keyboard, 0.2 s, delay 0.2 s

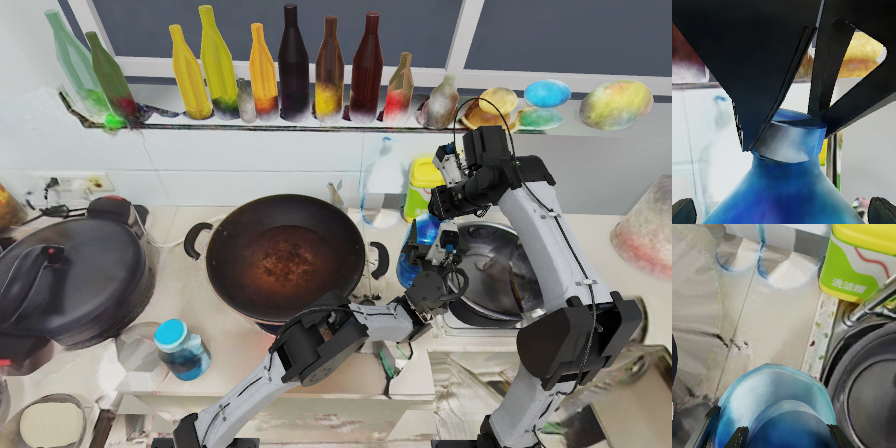R 249 542 539, -18 83 52, 95 1 30, 39. L 244 586 520, 11 -28 95, 99 3 -11, 88. Camera 988, 3 75 66, 100 -3 0

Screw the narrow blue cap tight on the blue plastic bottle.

R> r1 w1 e8 x39 L> x16
